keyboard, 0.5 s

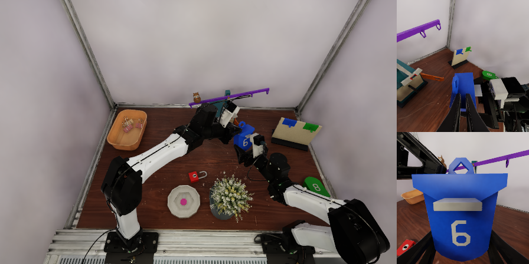R 206 700 491, -46 11 88, 89 0 46, 70. L 166 613 498, 86 36 36, 46 -27 -84, 9. Camera 894, 2 79 62, 100 -2 0

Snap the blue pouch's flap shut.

R> x10 L> d2 f6 s1 x1
